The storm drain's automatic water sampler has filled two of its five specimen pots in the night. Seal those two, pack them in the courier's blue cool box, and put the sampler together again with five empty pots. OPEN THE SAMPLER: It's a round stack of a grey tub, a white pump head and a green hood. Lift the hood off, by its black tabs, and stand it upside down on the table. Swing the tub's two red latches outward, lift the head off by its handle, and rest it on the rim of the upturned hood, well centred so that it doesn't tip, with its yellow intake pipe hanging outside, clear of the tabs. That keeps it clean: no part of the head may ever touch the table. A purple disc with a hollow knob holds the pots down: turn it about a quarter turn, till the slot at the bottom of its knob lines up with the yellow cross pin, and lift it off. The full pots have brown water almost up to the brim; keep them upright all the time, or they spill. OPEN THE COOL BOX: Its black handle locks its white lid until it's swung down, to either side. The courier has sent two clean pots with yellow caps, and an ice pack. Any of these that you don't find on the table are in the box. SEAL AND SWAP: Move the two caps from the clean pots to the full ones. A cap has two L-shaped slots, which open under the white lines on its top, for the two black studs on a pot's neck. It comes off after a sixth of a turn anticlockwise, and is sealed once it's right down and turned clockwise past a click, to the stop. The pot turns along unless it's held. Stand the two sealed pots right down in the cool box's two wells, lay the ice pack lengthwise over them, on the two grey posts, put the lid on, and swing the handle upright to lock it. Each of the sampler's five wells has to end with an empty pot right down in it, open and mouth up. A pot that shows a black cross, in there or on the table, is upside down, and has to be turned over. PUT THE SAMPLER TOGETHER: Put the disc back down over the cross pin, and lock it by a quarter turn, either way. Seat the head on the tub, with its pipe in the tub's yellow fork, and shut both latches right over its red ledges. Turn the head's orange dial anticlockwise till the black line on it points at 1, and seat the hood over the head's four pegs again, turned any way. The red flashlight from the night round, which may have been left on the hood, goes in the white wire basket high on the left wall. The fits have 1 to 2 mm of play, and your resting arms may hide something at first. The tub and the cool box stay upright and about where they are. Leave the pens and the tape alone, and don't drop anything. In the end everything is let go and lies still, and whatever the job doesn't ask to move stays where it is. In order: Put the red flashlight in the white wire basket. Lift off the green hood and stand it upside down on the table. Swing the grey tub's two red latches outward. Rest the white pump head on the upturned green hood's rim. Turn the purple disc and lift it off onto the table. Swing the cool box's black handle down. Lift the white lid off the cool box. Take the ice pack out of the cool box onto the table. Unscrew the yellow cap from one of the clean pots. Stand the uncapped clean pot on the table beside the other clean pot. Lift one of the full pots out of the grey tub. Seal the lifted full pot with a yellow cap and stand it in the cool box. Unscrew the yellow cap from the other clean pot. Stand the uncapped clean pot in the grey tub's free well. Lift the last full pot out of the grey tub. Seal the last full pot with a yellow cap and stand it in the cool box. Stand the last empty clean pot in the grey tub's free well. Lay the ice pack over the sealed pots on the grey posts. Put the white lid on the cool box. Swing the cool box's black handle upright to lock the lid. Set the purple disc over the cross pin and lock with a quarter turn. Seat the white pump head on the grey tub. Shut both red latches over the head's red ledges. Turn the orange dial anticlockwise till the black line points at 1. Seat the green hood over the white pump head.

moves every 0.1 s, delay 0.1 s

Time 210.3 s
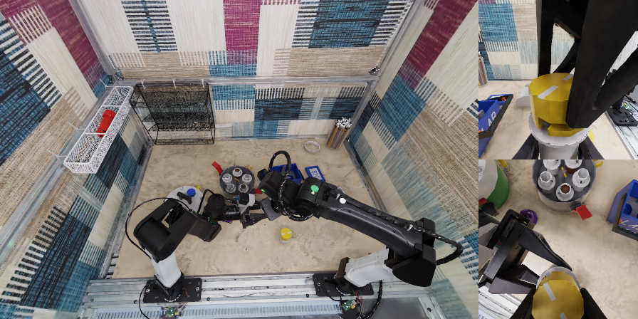C550 R524666336474587542586501550042 L526676335600496502502501400036

L500498500501500499486
hold
R500501500500495500490
R500501500500490499490
R500501500500481499490
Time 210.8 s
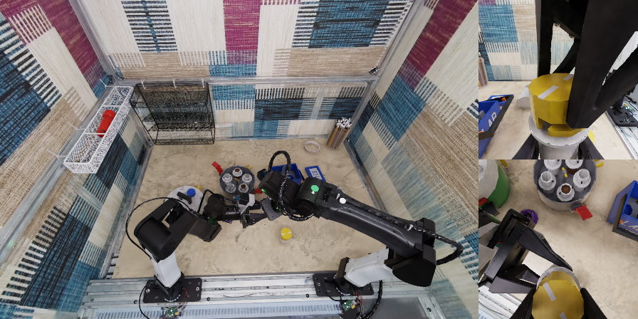C550 R524666336474587542585501552042 L526676335600496502502502400036

R499501499501475500490
R499501498501465500490
R499502497501458500490
R498502496501453499490
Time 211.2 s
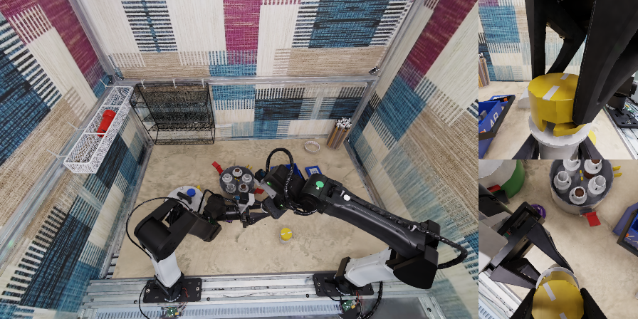C550 R524665336465587534571501571042 L526676336600495504504501400036

R498503495502450499490
R498503495502453499490 L500501498
R498503495501457498490 L500502498
R498504495501465498490 L499502498
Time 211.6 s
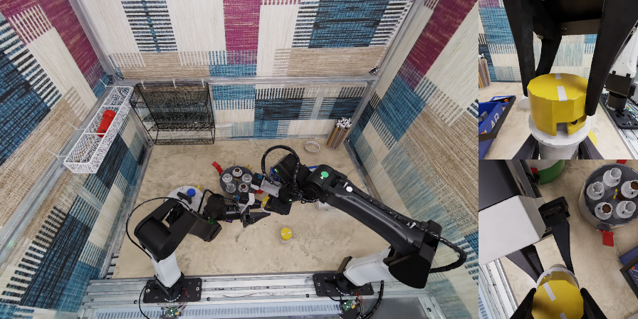C550 R524665336453587517534501594042 L526676336600495504504502400036

R499504495501471499490 L499502498
R499505496500480500490 L500503498
R500505497499488500490 L500503498
R500505498499494499490 L500503499
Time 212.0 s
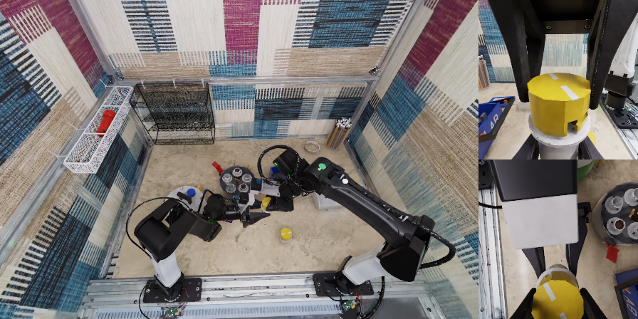C550 R524665336451587506509499600042 L526675336600495503503502400036

R499505499498497499490 L500502500
R501499498500498501490 L500502500
R502494497501499502490 L500502500
R504487495503499504490 L499502501
